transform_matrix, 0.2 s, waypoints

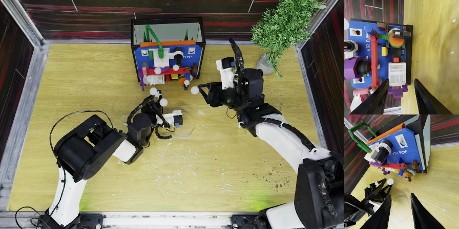R 422 -123 165, 63 61 -48, 42 -79 -45, 39. L 435 36 63, 94 -30 -16, -18 -3 -98, 49. Camera 4 -5 857, 42 -1 -91, 0 -100 1
right matrix: 0.653 0.416 0.633 0.422 -0.087 -0.789 0.608 -0.123 0.753 -0.452 -0.479 0.165; gripper: 0.039
left matrix: -0.292 -0.177 0.940 0.435 -0.953 -0.030 -0.302 0.036 0.082 -0.984 -0.159 0.063; gripper: 0.049

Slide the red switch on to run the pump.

right matrix: 0.653 0.414 0.633 0.421 -0.088 -0.790 0.607 -0.123 0.752 -0.453 -0.479 0.165; gripper: 0.040
left matrix: -0.211 -0.194 0.958 0.420 -0.850 -0.447 -0.278 0.046 0.482 -0.873 -0.070 0.118; gripper: 0.060
